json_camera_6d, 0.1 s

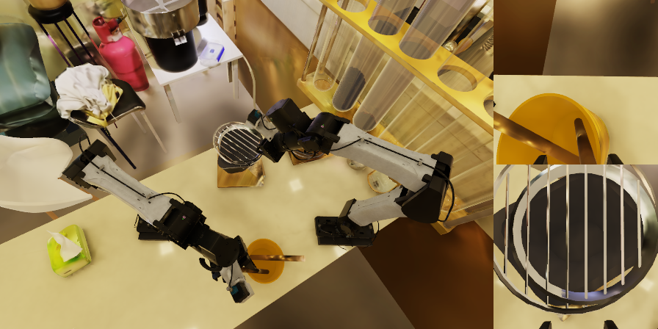R 49 -56 738, -49 8 87, 58 -72 39, 34. L 2 283 622, 60 65 48, -75 65 5, 38. Camera 858, 1 -46 -89
{"right": {"position": [0.049, -0.056, 0.738], "rotation": [-0.655, -0.691, -0.306, 0.577, -0.718, 0.389], "gripper": 0.034}, "left": {"position": [0.002, 0.283, 0.622], "rotation": [0.278, 0.390, -0.878, -0.754, 0.655, 0.052], "gripper": 0.038}}

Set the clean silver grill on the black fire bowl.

{"right": {"position": [0.086, -0.040, 0.713], "rotation": [-0.688, -0.685, -0.242, 0.577, -0.718, 0.390], "gripper": 0.033}, "left": {"position": [-0.007, 0.273, 0.608], "rotation": [0.278, 0.389, -0.878, -0.753, 0.655, 0.052], "gripper": 0.038}}
